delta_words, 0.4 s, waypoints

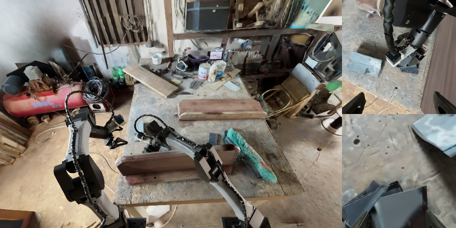R -140 844 477, -46 88 15, 33 1 94, 72. L -258 657 444, 64 70 31, 45 -1 -90, 92. Camera 872, -2 75 67, 100 2 0

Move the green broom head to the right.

R left 4 down 2 tipaway 0 open 21 L right 0 tipaway 0 open 1
